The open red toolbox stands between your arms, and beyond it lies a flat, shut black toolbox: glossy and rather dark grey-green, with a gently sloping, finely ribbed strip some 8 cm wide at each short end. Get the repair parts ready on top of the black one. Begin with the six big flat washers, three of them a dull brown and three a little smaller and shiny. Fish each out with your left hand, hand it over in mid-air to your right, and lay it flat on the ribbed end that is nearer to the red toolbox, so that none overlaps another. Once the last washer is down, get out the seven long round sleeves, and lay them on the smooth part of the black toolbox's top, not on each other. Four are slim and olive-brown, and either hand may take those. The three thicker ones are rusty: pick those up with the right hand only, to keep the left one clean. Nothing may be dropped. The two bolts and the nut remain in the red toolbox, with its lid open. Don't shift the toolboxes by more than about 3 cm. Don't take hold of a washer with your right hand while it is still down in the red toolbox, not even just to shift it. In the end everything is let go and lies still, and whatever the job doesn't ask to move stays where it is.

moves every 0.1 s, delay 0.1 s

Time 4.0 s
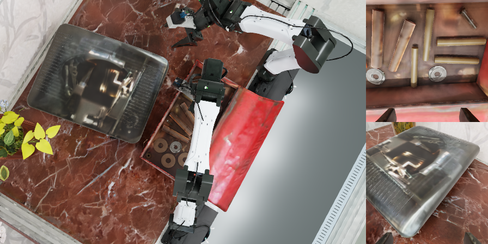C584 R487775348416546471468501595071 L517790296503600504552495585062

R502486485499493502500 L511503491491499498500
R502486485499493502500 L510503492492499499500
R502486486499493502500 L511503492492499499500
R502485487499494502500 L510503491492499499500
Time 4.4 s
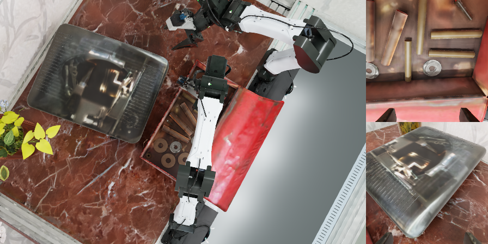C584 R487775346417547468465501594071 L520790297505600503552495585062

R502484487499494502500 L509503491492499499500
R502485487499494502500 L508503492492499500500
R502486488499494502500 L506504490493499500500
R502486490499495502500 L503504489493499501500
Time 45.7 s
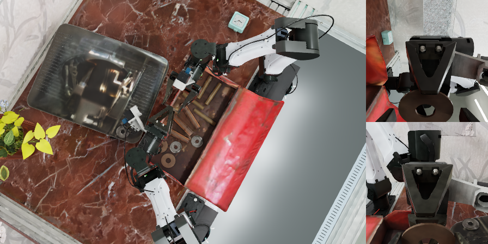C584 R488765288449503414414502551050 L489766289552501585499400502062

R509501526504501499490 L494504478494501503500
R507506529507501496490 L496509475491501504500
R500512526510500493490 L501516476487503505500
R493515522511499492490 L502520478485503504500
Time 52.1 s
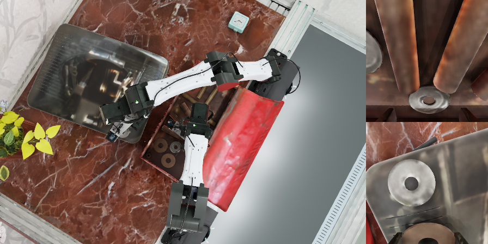C584 R450795285475597495422483560050 L510819264506600495551501586062

R498502499 L499508504
R498504499 L499509504
R499505499 L499507503
R499504499 L499506501
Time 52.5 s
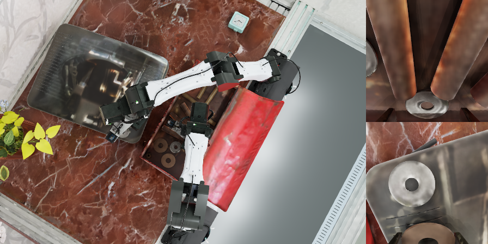C584 R450796284475597495422483560050 L510821265506600495551501586062

R498503499 L499505500
R498502499 L498504499
R498502499 L498504499
R499502499 L498504499
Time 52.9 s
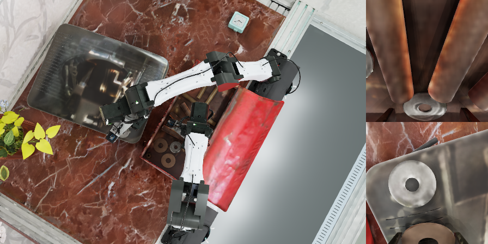C584 R450796284475597495422483560050 L510821266506600496551500586062

R499502500 L499504499
R499502500 L499502500
hold
hold
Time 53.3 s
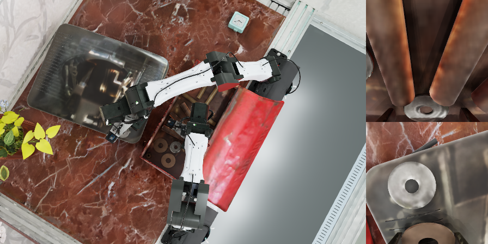C584 R450796284475597495422483560050 L510822265506600495552501585062

R500501500500500500514 L499501500501500500469
R500501500500500500512 L499501500501500500469
R500501500500500500508 L498501499500500500483
L498501499500500500489
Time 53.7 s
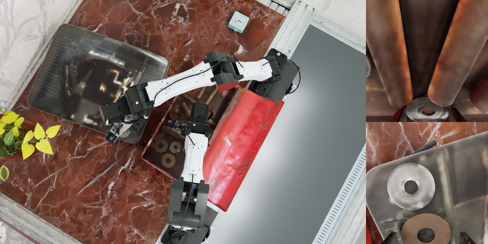C584 R450796284474597495422482560062 L510822266506600496552500585043

L499501499500500500489
L499501499500500500489
L499501499
L499501499
L499501499
L499501499
L499501499
L499501499
L499501499
L499501499
R500495500 L499496500
R500490500 L499490501
R501477502497499501500 L498480501502500499490
R501465504494499503500 L498470502504500498490
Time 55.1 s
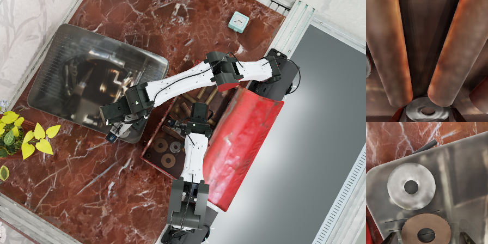C584 R449795284474596495422482560062 L510822265506600496552500585043

R506463510490498504500 L495459505511499494490
R510462516487497506500 L494451510518499490490
R513468524485497508500 L492452511522500487490
R510474526483496510500 L493459508522501486490
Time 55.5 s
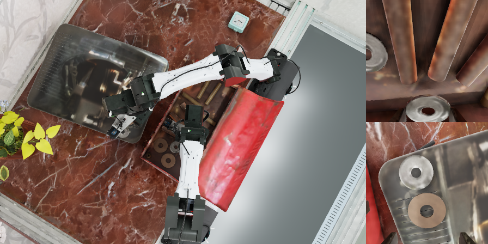C584 R455785289471595486422486561062 L506810267512599510550485585043

R508481524480494512500 L495466510523502485490
R506484521478493513500 L496467513524503484490
R506484521476492515500 L496465517526503484490
R506481520474492517500 L497463520528504484490
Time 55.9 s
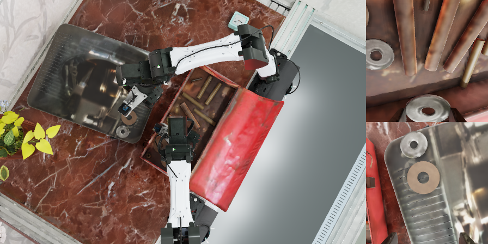C584 R461782300465588469423491563062 L502803267525593528545464582043

R508479519473491519500 L498463520529504485490
R510477517473490520500 L498463521530505485490
R513475512473490520500 L497461521530505485490
R517473509473489520500 L496459522531505485490
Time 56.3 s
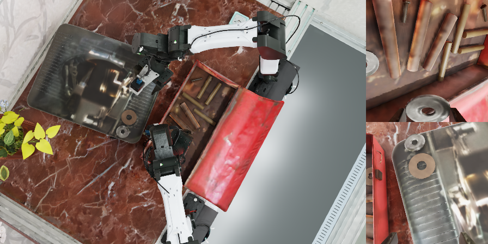C584 R468780310455573449423497563062 L499797270536580547537441572043

R522471501473489520500 L496457522532505485490
R526469495473490520500 L496456521533505486490
R528469485473490520500 L495454521534505486490
R528467479473491519500 L494452521534505487490
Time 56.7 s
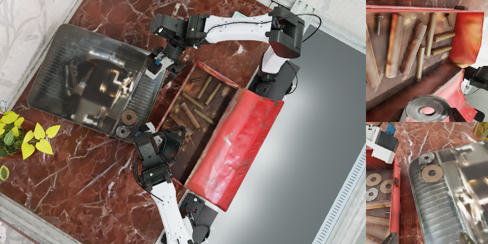C584 R478776311448551431420500560062 L495791273546562564526422557043

R524468476475491518500 L493449521535505487490
R520468477476493517500 L493446520535505487490
R516470478479494515500 L493446519534505488490
R515471479481495514500 L492446518532505489490
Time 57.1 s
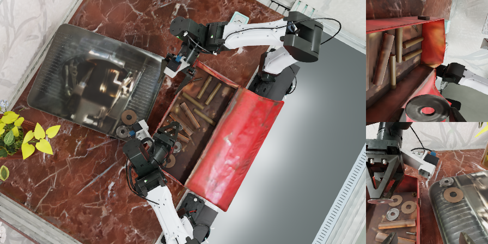C584 R487772304446527420418503557062 L491783278551538577513408536043

R513470477484494513500 L493449517529505490490
R512471479486495512500 L494452515526505493490
R508474485489496511500 L497456511522505496490
R504478487492498509500 L498458510520505498490
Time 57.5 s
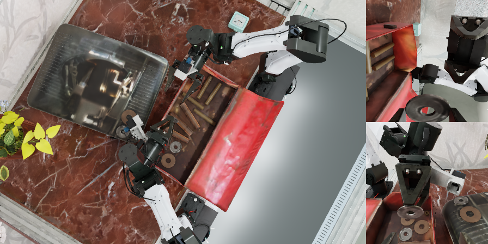C584 R491768297448511415415504553062 L489776282554517582502402519043

R500482489494499508500 L499462510518504498490
R498486489496499506500 L499467509516503499490
R496492494497501504500 L500471506514503500490
R495497499498502502500 L504473505512503501490
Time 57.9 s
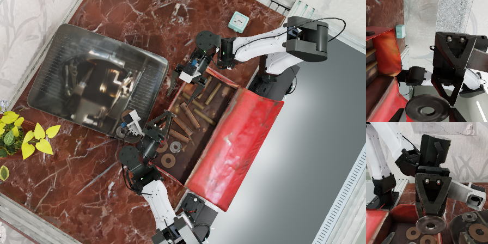C584 R493763293451504413413501549062 L487772286555507583497401510043

R494501501 L507477506510504502490
R494502502 L508481507508504502490
R494503502 L508483508508503503490
R495504502 L507482508508502503490
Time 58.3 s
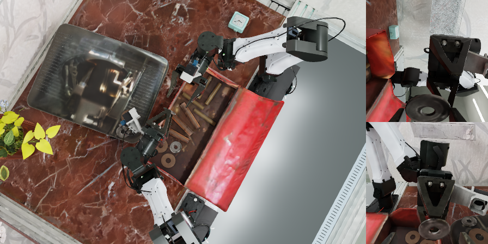C584 R493762293450502414414501550062 L488771287556504583496400508043

R495504501 L504481507508501504490
R497502501 L502481505508501504490
L501481504508501504490
L501481504507501504490
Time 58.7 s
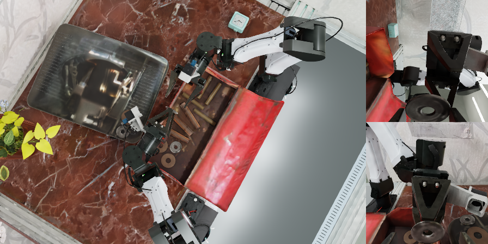C584 R492763293449502414414501551062 L489770287556504583496400507043

L502481504507501503490
L501483504507501503490
L501487502505501503490
L500492501503501502490
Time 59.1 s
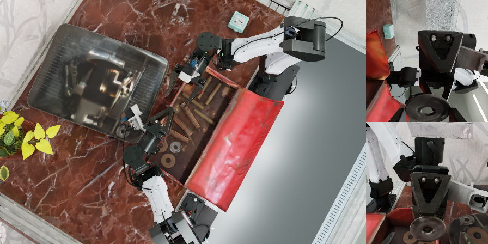C584 R492763293449502414414501551062 L489767288557501582498400502043

L501497500
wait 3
R498502496
R495504493
R494505491
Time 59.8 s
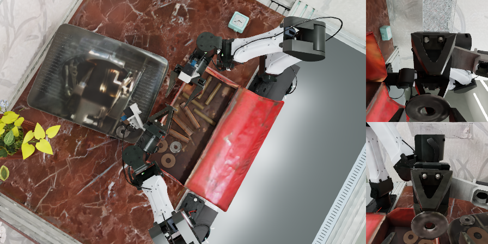C584 R491764292449503414414502551062 L489766289557500582499400501043

R494502494
R494498495
R494496495
R493495493
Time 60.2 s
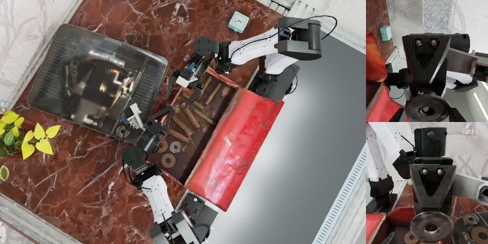C584 R490766290449503414414503551062 L489766289557500582499400501043

R492494493
R493492495
R494492498500500503500
R495493500
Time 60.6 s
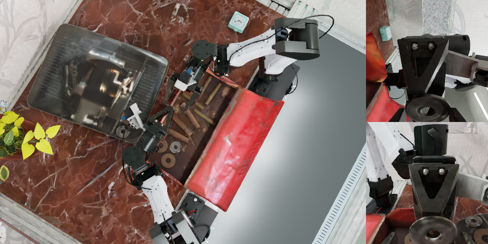C584 R489766288449504414414503551062 L489766289557500582500400501043

R496493500
R497493500
R497492500500500503500
R498493500
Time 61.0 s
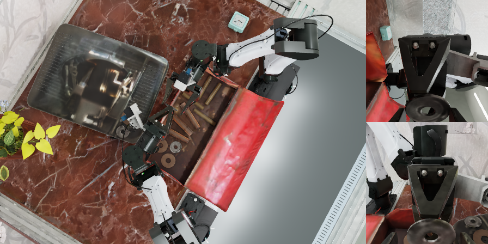C584 R489766288449503414414503551062 L489766289557501582499400501043

R499496500
hold
hold
hold
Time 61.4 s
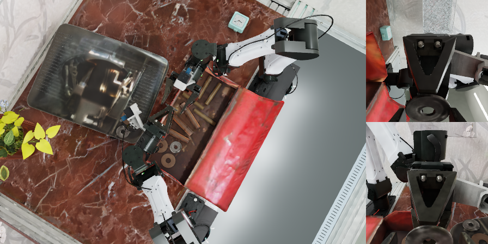C584 R488765288449502414414501551062 L489766289557501582499400501043

R500500500500500500470
R500500500500500500470
R500500500500500500484
R500500500500500500490
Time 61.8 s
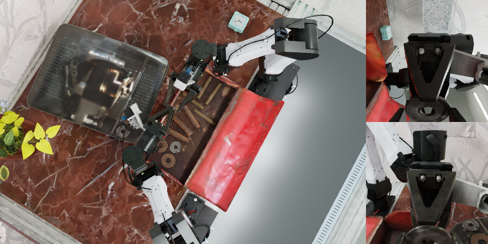C584 R488765288449502414414501551042 L489766289557501582499400501043

R500500500500500500490
R500500500500500500490
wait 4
L499500500500499500520
L500500500500499499520
L500500500500499499515
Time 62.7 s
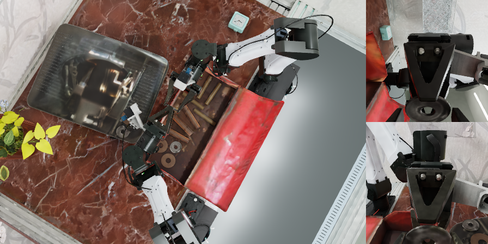C584 R488765288449502414414501551042 L489766289557500582499400501061

hold
hold
hold
hold
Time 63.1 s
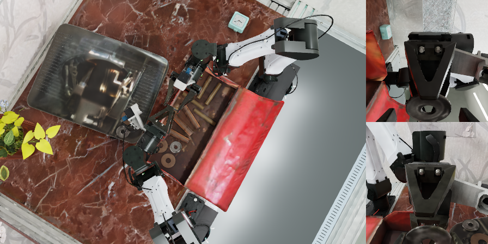C584 R488765288449502414414501551042 L489766288557500582499400501062

hold
L495502492500502502500
L491504484500503504500
L493509481499507509500
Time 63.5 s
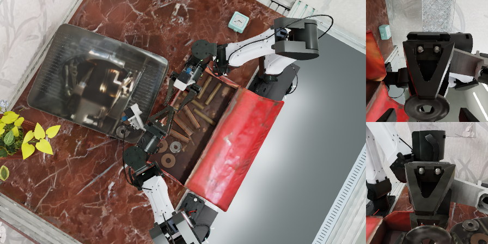C584 R488765288449502414414501551042 L489765287558500582500400500062

L496513480499510512500
L501515484498512512500
L502514487499512512500
L503513488499512510500
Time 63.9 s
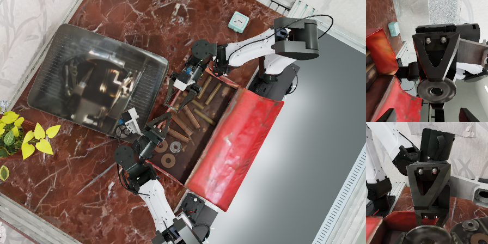C584 R488765288449502414414501551042 L487769284563508578512401501062

L503512487499511509500
L504512487499511508500
L503513487498510507500
L504515486497510506500
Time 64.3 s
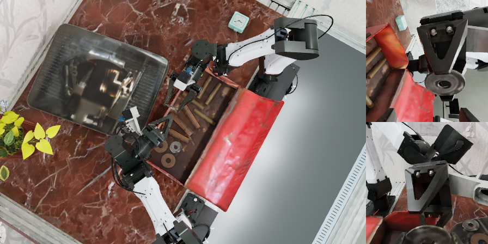C584 R488765288449502414414501551042 L487771282568517572525403499062

L504514485497511506500
R505500509 L505514484498512508500
R510500517 L505514483498512510500
R510502525504500498490 L506516481497514513500
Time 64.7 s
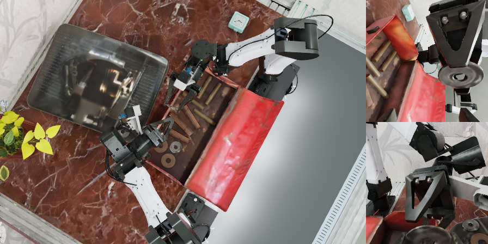C584 R488764290448502414414501552042 L488775280573525564535407496062

R511504528507500496490 L506517480497515515500
R507507525510499494490 L505518480497517516500
R502509522511498493490 L507518478496518517500
R499513519511498491490 L508517479496518517500
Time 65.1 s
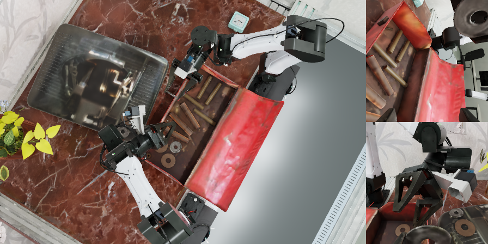C584 R488763300445510417416498555042 L487780277574540554552415490062

R500516518511498490490 L507516479495518518500
R500519518512499489490 L507516481495519518500
R498521519513499487490 L506517482495519518500
R496524522515500485490 L505518482494518518500
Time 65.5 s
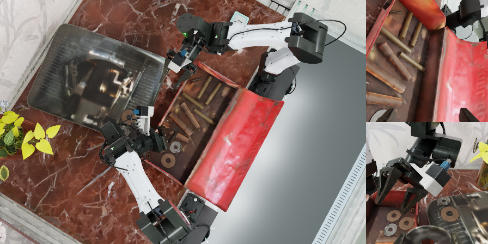C584 R484764307445523420417495556042 L488785274572557541568429480062

R494525525517501484490 L505518482494518517500
R494526527519502483490 L504517482494518518500
R495527527521502482490 L503515483495518518500
R494527526522502482490 L503515483495517518500
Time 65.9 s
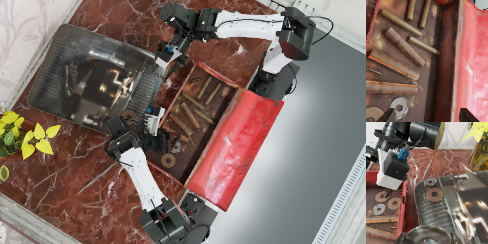C584 R477767315446543428419493558042 L489792271564572528577444469062

R493527525522502481490 L502513483495517519500
R490527519522503481490 L501513484496517519500
R488527513522503481490 L501513484496517520500
R487526500522503481490 L500515483496517520500
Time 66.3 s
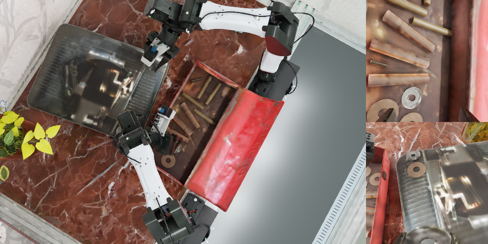C584 R469771323450565443420490560042 L490796268551584516581460457062

R487524489522503481490 L500517482496517520500
R491521481522504482490 L499518483496517520500
R494519478522506482490 L498518484496517520500
R497518477523508481490 L498518485496517520500
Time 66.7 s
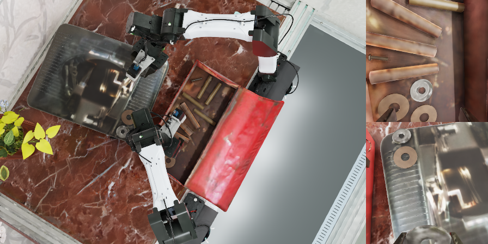C584 R462775317457580458419487557042 L490801266536593509579474445062

R497518477523509481490 L497519485496517521500
R498520477523509481490 L496520486496517521500
R501523478524509481490 L495522487496517521500
R503528480523509482490 L494524489496514519500
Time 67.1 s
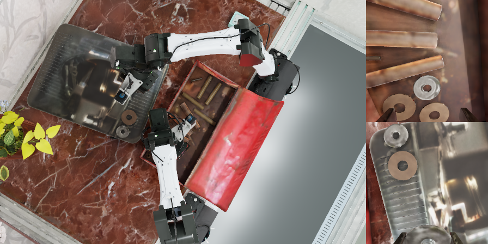C584 R455778304467592481420483557042 L491809263514599502571492430062

R506530484521509484490 L494523491497511515500
R510528492517508486490 L493519493497508511500
R512526500514507488490 L494516494497505507500
R512523505511506490490 L496515494496503504500
